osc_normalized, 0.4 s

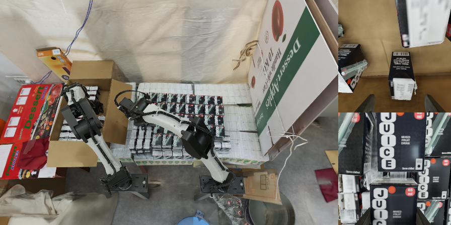R 285 135 171, 33 -5 -94, -4 -100 4, 48. L 339 415 91, -3 -20 -98, 99 -12 0, 61. Camera -124 21 1041, 47 1 -88, 2 -100 0

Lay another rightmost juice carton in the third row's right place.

[0.011, -0.035, -0.011, 0.000, 0.000, 0.000, 0.07, 0.015, 0.006, -0.077, 0.000, 0.000, 0.000, -0.32]
